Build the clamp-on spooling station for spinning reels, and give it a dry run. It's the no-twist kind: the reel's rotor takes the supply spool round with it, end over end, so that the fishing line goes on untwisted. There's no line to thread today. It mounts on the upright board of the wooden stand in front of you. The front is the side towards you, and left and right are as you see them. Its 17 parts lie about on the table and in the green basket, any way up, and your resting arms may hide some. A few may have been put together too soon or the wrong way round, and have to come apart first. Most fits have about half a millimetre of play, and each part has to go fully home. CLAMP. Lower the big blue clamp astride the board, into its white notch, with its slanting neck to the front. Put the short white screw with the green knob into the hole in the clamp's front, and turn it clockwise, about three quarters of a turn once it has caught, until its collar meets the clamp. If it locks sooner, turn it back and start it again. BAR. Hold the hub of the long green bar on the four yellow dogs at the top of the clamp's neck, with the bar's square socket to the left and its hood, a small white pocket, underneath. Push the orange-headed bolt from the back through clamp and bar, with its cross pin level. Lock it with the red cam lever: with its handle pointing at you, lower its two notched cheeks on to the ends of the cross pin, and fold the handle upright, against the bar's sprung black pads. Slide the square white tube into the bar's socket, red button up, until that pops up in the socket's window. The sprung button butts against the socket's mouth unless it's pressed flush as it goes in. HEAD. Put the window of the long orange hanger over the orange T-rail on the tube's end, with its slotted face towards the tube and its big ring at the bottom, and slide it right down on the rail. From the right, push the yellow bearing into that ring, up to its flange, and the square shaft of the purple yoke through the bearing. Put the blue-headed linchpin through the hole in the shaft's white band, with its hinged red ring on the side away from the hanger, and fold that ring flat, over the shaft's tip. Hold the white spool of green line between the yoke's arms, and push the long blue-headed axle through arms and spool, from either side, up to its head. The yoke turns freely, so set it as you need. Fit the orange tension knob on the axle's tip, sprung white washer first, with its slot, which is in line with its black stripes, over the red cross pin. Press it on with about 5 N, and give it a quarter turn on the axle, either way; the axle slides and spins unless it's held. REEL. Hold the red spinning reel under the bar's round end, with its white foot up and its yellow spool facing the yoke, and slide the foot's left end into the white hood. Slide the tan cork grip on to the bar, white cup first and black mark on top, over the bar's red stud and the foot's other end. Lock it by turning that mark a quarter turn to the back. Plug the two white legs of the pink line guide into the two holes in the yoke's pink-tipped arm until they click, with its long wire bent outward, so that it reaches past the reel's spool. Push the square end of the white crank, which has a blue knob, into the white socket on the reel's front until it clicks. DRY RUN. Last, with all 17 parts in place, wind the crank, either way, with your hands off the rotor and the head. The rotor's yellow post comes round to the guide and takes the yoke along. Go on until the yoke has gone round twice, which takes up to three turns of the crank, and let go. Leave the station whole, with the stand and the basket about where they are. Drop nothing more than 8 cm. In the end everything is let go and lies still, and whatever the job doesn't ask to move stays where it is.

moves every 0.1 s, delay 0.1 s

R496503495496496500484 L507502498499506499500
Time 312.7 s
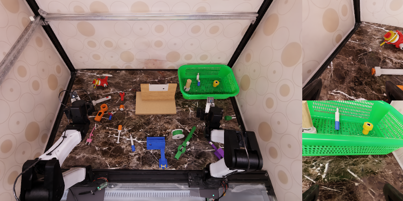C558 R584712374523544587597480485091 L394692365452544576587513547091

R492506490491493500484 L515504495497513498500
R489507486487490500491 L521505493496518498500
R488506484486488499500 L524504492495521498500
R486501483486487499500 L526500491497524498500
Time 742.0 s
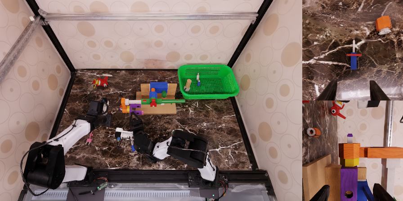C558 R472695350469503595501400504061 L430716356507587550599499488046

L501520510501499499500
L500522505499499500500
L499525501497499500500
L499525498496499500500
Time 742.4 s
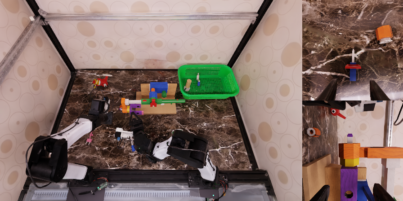C558 R472695350469503595501400504061 L431719360507585552599499488046

L498523498497499500500
L499521498497499500500
L499519497497499500500
L500517498497499500500
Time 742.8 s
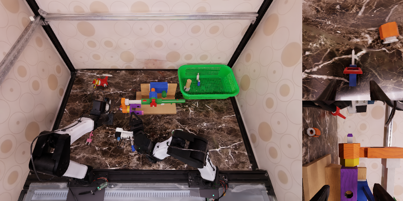C558 R472695350469503595501400504061 L431722361507586551599499488046

L500516500
L500515501
L499513501
L499509501
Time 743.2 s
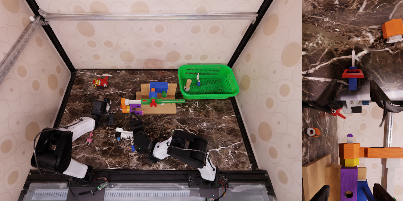C558 R472695350469503595501400504061 L431725361506587549599499489046

L499507501
L500507501
L500507500
L499507500
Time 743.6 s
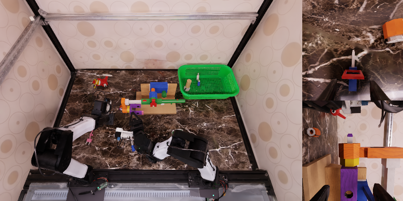C558 R472695350469503595501400504061 L431725362506587549599499489046

L499506500
L499504500
L500503499
L500502499
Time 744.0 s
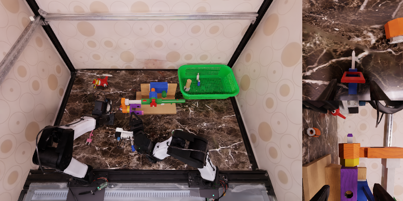C558 R472695350469503595501400504061 L431727362506587549599499489046

L500502498
L500502498
L500502498
L499502498
L499502498
L500502498
L500502498
L500501498
hold
